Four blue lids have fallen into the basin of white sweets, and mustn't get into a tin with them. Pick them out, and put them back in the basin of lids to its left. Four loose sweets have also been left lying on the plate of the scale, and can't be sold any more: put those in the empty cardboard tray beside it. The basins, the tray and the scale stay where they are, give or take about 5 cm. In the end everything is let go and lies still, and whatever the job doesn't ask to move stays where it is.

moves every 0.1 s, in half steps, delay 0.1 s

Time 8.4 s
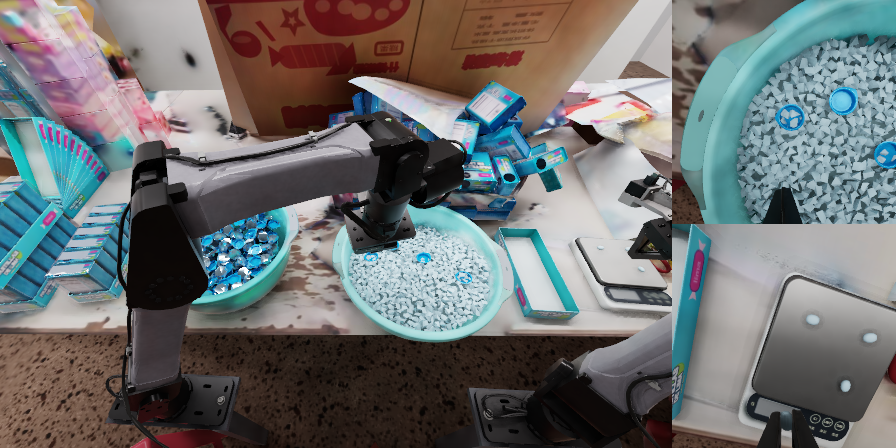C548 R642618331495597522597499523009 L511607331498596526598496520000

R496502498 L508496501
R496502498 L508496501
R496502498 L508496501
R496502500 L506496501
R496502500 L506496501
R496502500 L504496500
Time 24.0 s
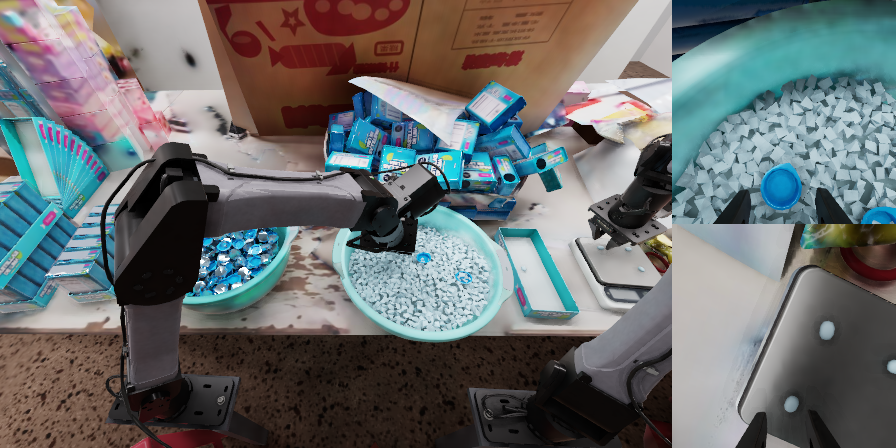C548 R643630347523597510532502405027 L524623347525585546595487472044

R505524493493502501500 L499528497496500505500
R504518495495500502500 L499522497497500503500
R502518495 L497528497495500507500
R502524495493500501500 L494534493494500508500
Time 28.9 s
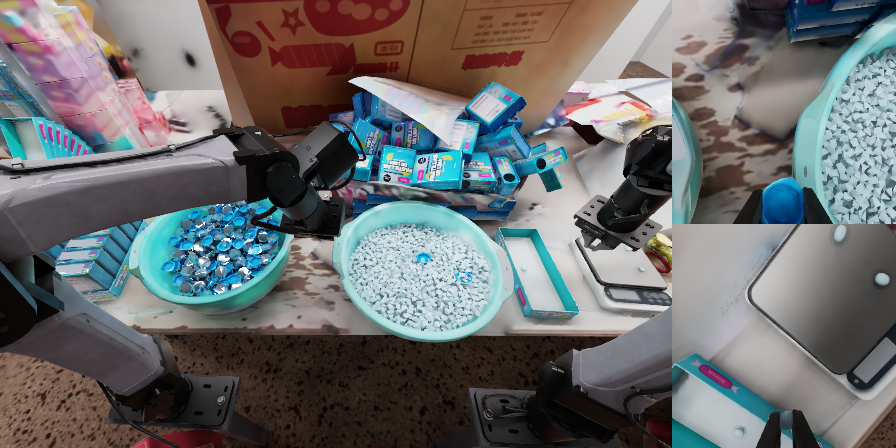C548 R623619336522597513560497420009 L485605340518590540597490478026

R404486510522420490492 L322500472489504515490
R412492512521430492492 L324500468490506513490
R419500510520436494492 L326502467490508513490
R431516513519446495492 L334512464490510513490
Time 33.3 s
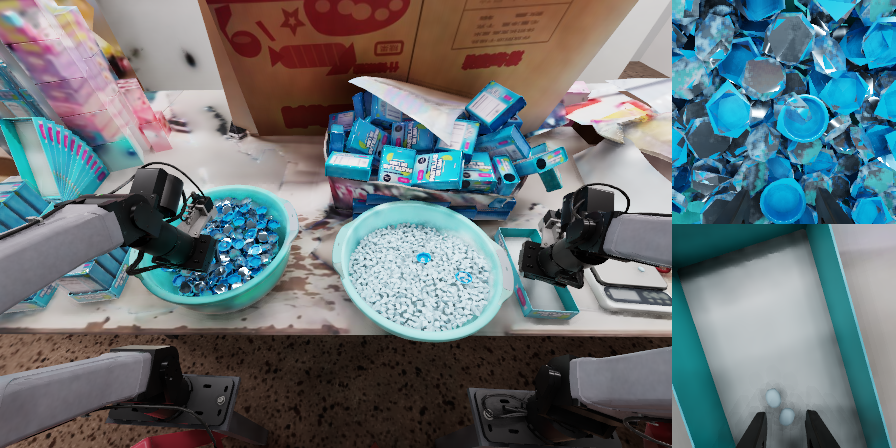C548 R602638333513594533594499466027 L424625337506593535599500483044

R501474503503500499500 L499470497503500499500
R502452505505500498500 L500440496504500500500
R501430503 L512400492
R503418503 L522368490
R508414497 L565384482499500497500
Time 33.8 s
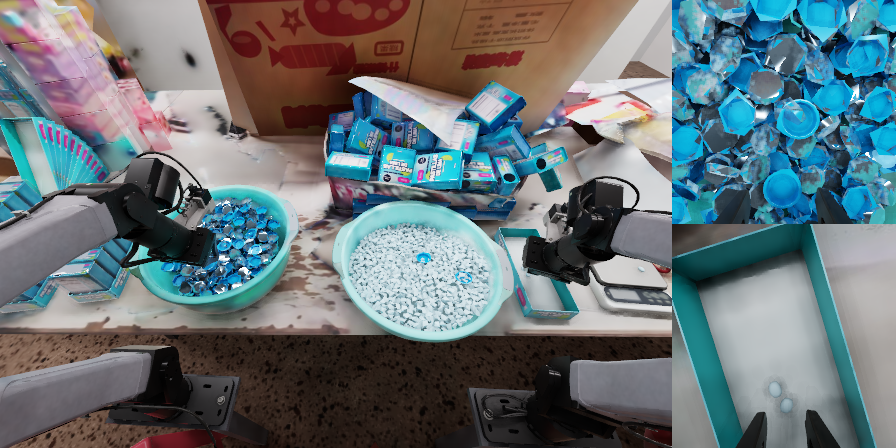C548 R602632334514592536594499466027 L425617338507593537598501481044

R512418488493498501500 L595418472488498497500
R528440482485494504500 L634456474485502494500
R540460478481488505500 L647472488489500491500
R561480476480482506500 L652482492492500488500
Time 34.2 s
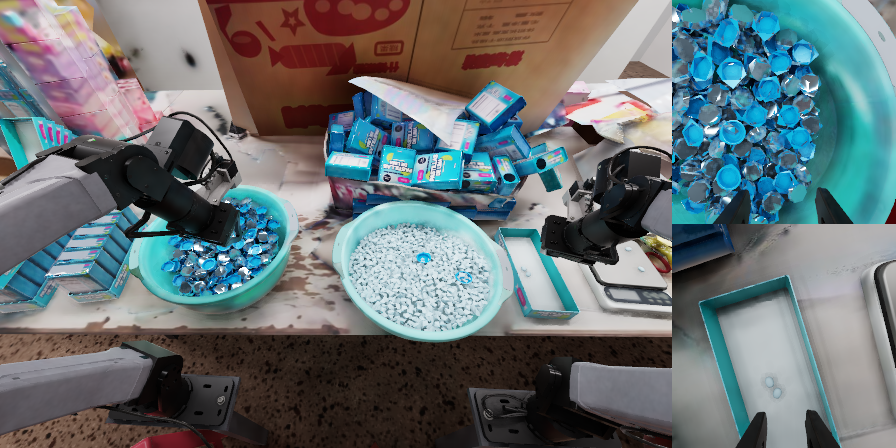C548 R606619335515591537594499465027 L445604338512592537595499469044

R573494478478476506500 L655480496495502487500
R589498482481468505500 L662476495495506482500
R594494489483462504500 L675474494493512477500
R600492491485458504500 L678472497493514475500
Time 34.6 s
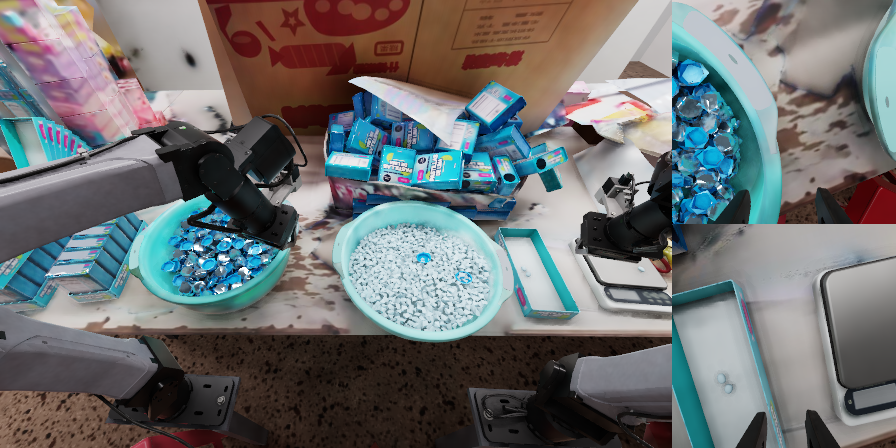C548 R621617332513594531596497471027 L472605335519594529591494459044

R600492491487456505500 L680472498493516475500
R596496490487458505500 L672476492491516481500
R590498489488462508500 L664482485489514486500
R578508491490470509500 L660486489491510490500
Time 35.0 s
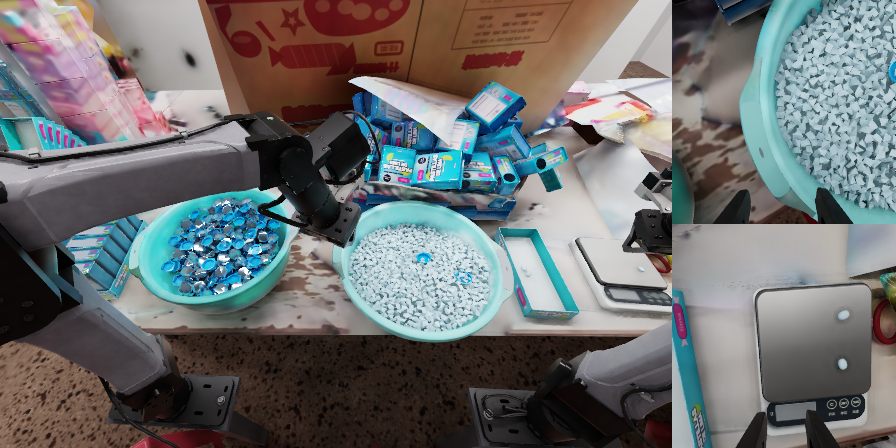C548 R642614332511595528599494485027 L500604335528593524584488448044

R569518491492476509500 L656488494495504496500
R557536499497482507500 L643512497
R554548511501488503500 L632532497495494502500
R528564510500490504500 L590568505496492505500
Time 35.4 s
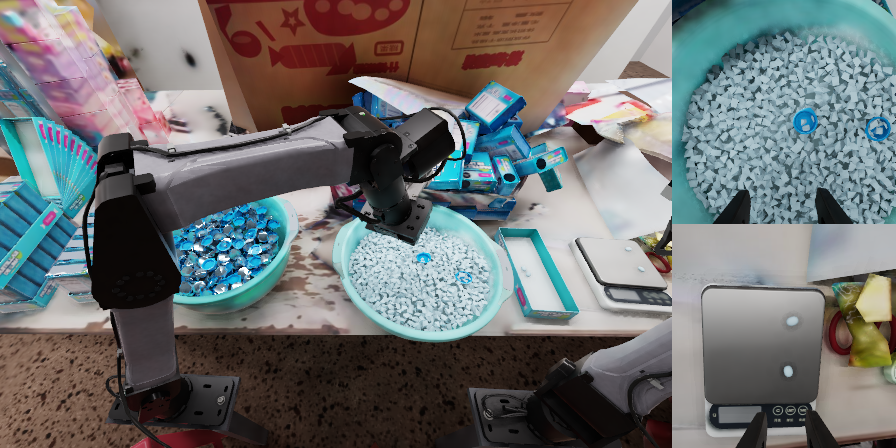C548 R655616330508596526600493494027 L529604335535591521579483441044

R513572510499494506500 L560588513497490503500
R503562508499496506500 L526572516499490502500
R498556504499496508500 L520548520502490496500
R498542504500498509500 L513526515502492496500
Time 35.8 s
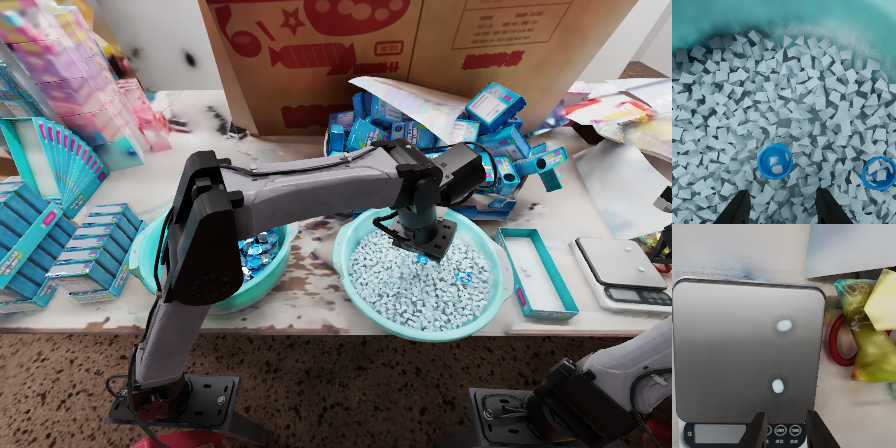C548 R658623331507596525600493496027 L538616334532593520580485442044

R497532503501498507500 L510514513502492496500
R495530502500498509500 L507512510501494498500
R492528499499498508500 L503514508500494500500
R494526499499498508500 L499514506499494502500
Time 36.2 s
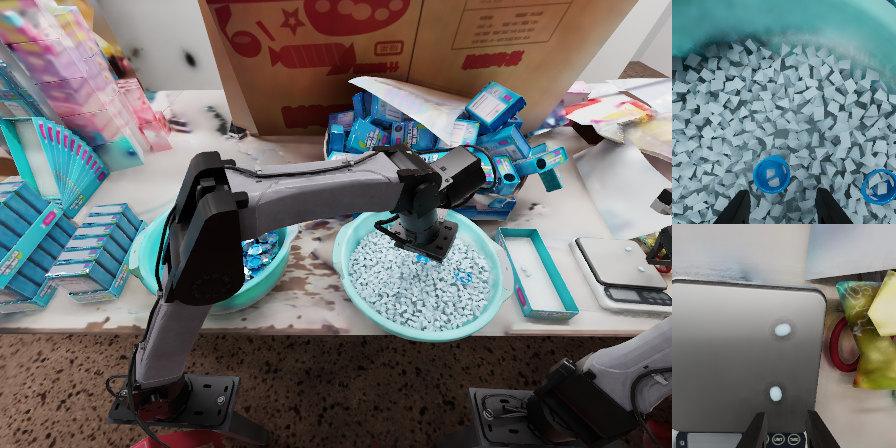C548 R658625332508596526600493497027 L540616335534592521580483442044

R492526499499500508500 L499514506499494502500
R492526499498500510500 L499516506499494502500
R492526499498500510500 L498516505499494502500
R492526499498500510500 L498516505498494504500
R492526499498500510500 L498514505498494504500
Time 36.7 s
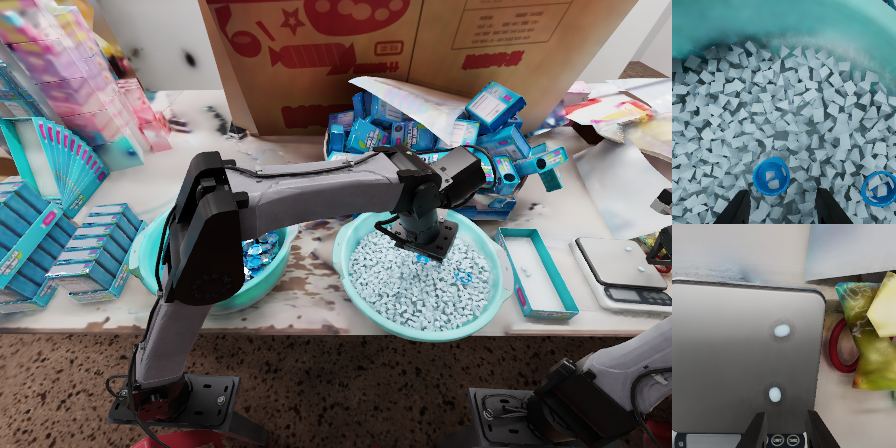C548 R659625332508596526600493497027 L540617336534591522580484442044

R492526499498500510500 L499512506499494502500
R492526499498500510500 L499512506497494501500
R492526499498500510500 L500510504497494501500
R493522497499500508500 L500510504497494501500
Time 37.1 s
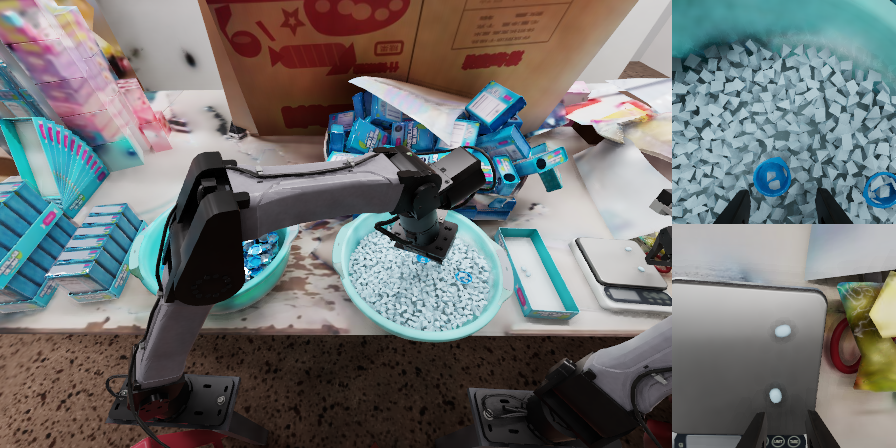C548 R658626332507596526600494497027 L540617336534592522580484442044

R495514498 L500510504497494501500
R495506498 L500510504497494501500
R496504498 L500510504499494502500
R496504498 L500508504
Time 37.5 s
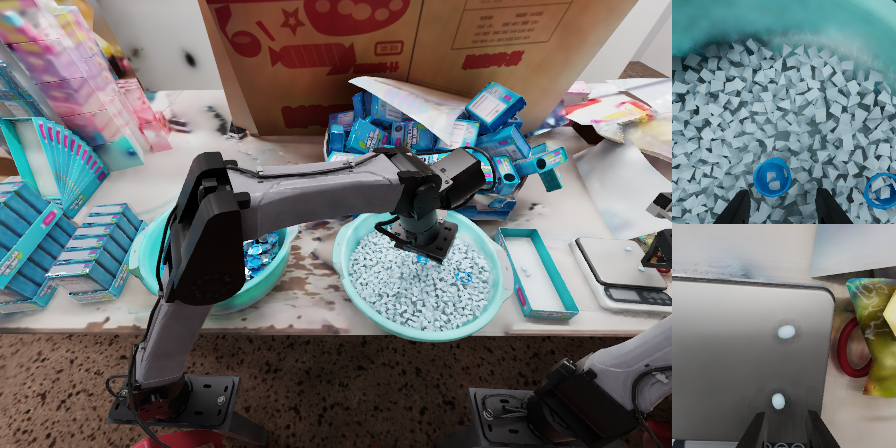C548 R658627332505596526600496497027 L540618336534592521581484443044

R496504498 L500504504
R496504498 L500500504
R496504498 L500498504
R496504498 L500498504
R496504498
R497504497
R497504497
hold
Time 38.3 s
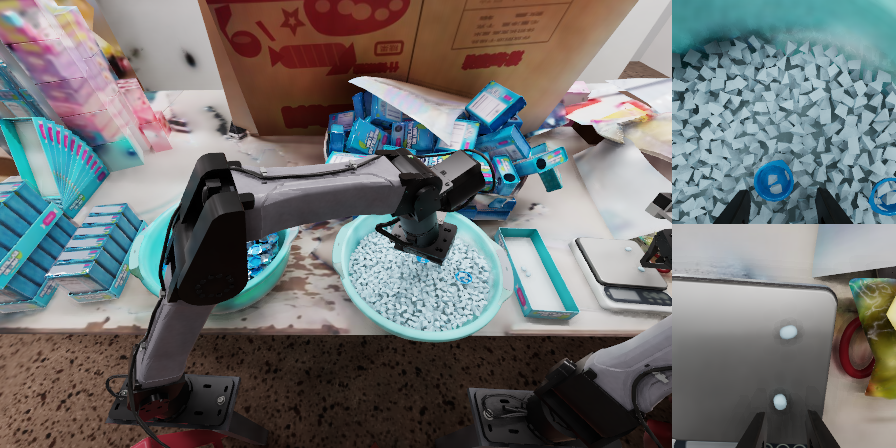C548 R658628332504596526600496497027 L540618336533592522581484444044

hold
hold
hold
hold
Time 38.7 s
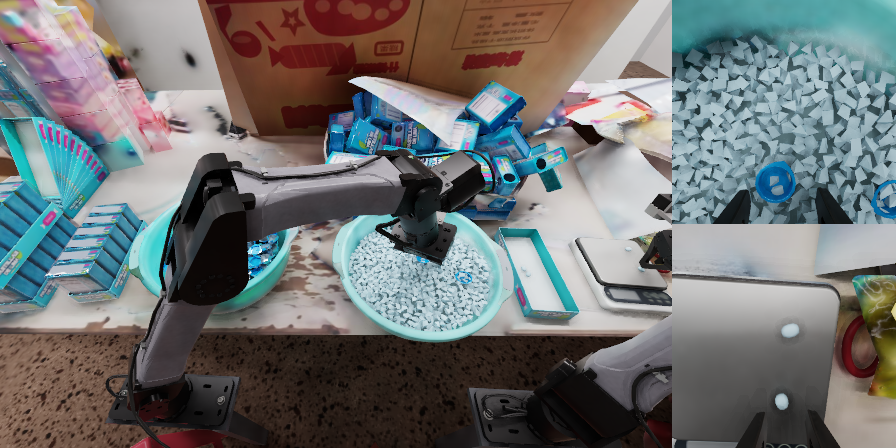C548 R657628331504597526600497497027 L540619336532592522582484445044

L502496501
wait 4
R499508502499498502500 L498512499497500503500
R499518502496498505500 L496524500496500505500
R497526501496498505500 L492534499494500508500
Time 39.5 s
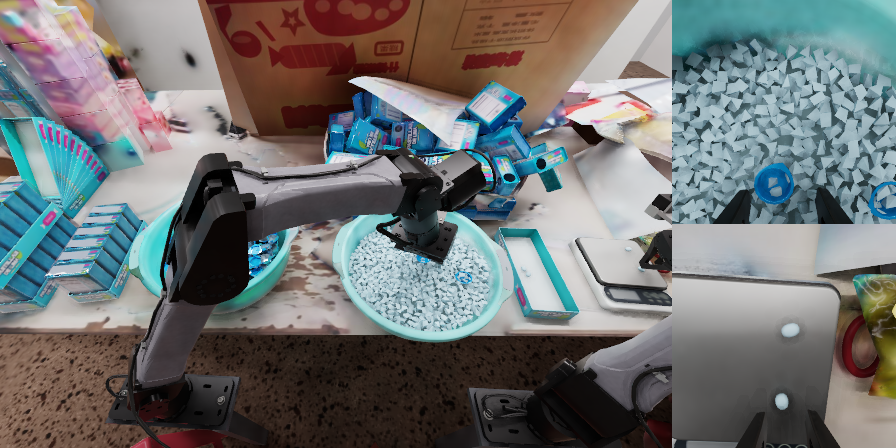C548 R657629331504597525600497497027 L540619336533592522582484445044

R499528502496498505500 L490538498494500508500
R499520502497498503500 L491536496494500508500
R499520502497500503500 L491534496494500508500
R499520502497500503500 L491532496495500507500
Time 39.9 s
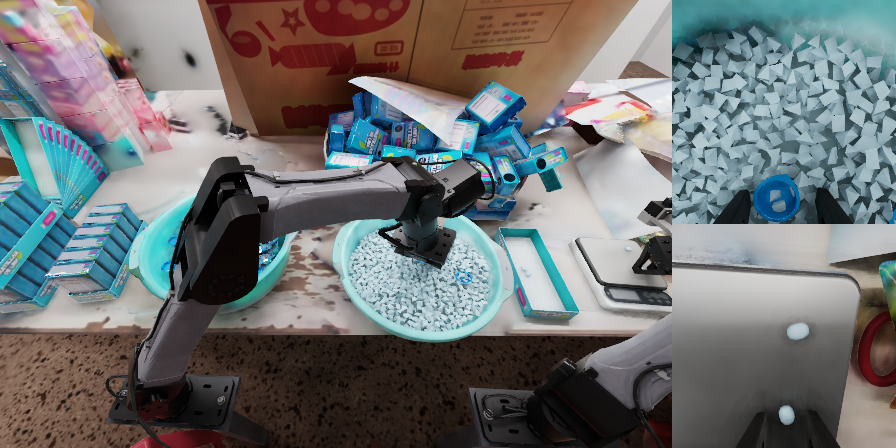C548 R657633331500597523600501497027 L540623336530593521582486445044

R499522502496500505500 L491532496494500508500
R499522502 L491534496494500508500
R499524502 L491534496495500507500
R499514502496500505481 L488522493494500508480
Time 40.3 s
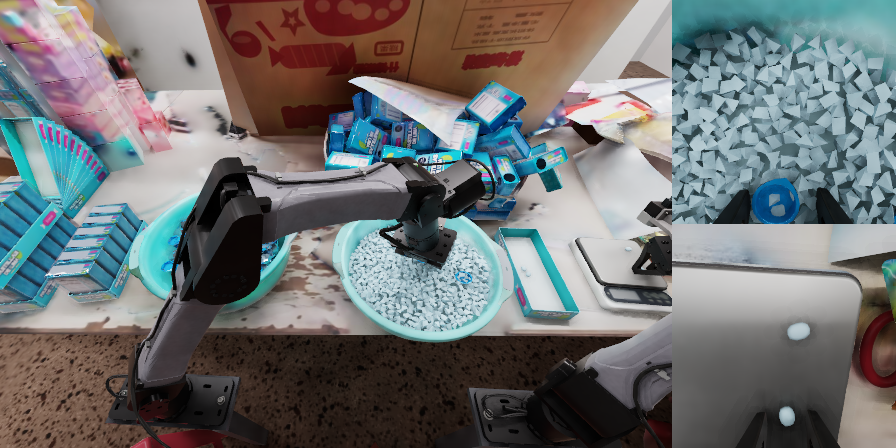C548 R657633331500597523600501497027 L540623336530593521582486445044

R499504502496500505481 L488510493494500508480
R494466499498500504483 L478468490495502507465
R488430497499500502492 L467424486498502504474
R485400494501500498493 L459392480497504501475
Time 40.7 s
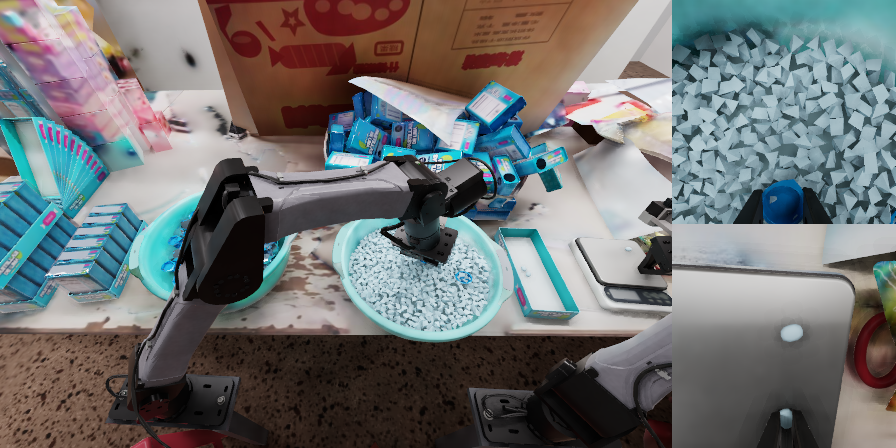C548 R657633331500597523600501497009 L540622336529593520582486445026

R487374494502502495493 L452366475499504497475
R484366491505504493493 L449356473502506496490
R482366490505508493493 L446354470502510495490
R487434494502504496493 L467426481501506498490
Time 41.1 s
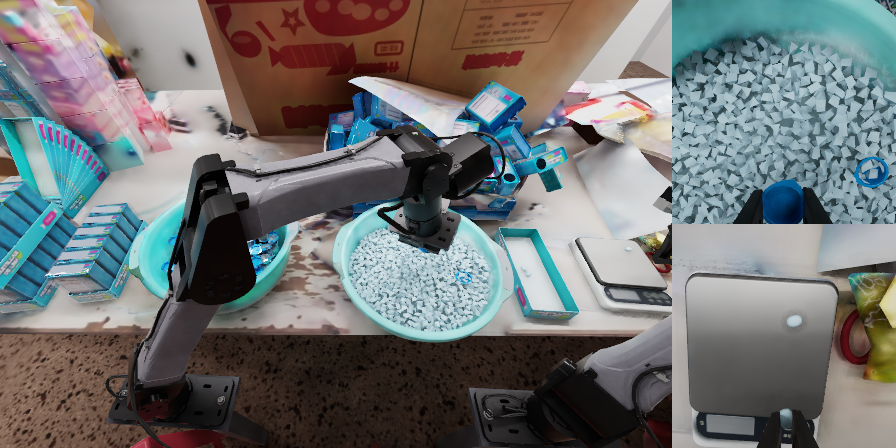C548 R657621330500597523600500497009 L538609335529593520582486445026

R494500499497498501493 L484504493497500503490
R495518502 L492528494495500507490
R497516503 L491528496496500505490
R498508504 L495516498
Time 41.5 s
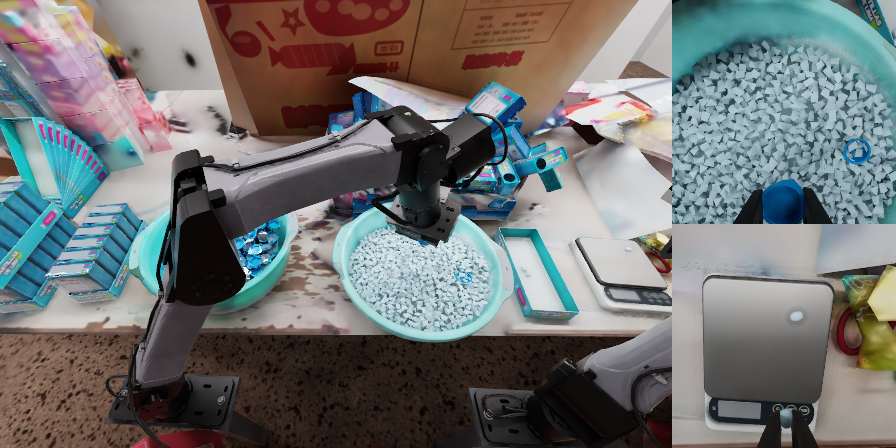C548 R656618330500597523600501497009 L536605334530593521582486444026

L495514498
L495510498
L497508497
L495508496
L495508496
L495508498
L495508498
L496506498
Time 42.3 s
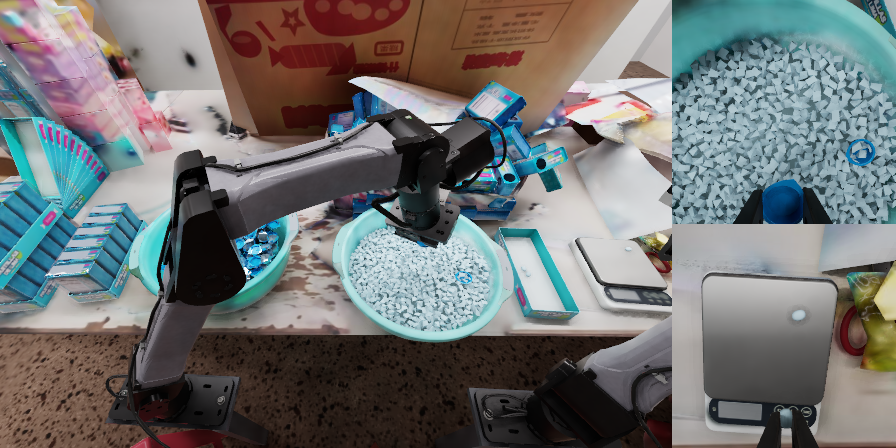C548 R656619330499597523600501497009 L536606334529593520582486445026

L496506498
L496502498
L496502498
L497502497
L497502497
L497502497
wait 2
